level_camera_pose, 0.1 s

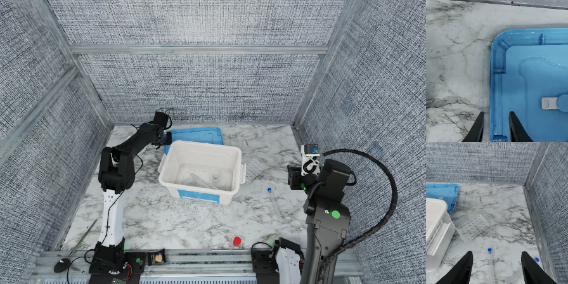R 291 571 365, 3 51 86, 100 -4 -1, 54. L -262 815 687, -6 87 49, 100 2 9, 30. Camera 877, 0 77 64, 100 0 0
R573643341503551586600496499054 L434704422494587549600502509030

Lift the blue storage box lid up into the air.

L432706423493585552600503509030
